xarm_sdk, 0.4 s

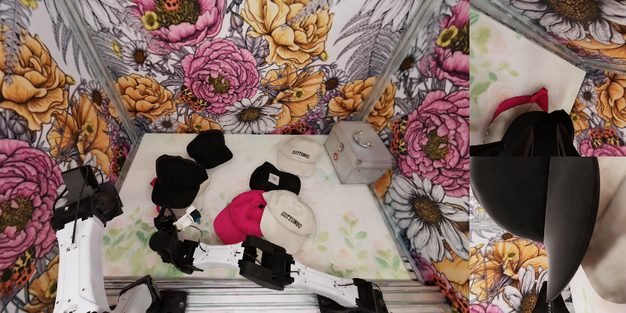R 289 309 92, 94 32 -7, -6 -5 -100, 4. L 262 441 210, 57 29 -77, 68 36 64, 26. Camera -61 58 795, 64 -1 -76, -1 -100 0
right.set_servo_cartesian([289.3, 309.2, 92.1, -94.2, -1.4, -71.1])
right.set_gripper_position(39)
left.set_servo_cartesian([261.9, 441.4, 209.9, 140.3, 0.0, 117.4])
left.set_gripper_position(240)

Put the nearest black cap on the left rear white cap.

right.set_servo_cartesian([288.5, 308.6, 70.3, -95.0, -1.4, -71.9])
right.set_gripper_position(0)
left.set_servo_cartesian([261.9, 441.4, 210.0, 140.3, 0.0, 117.5])
left.set_gripper_position(241)
